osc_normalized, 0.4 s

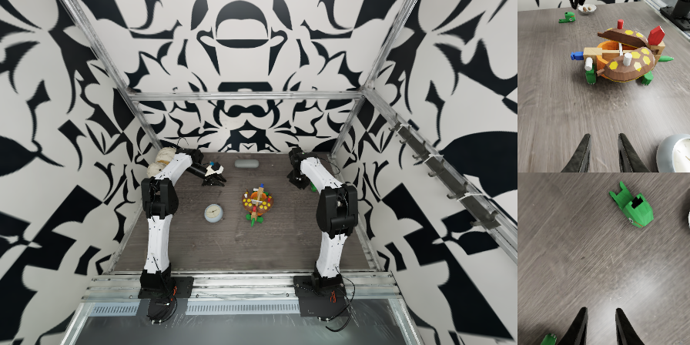R 423 -272 101, 17 -18 -97, -71 -70 0, 26. L 429 118 120, -20 -83 -52, -97 22 1, 24. Camera -54 -57 801, 63 -1 -78, -1 -100 1

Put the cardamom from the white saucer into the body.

[-0.025, -0.341, -0.080, 0.003, -0.001, -0.229, 0.44, 0.000, 0.000, 0.000, 0.000, 0.000, 0.000, 0.47]
